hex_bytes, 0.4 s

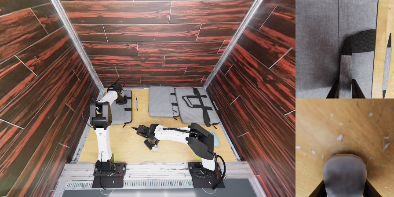R 26 783 197, 0 100 0, 72 0 70, 56. L -224 757 559, 16 94 31, 97 -20 10, 18. Camera 801, 0 78 63, 100 1 0

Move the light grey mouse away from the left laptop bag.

7A389E5C5811814702757800800800800800800FFF
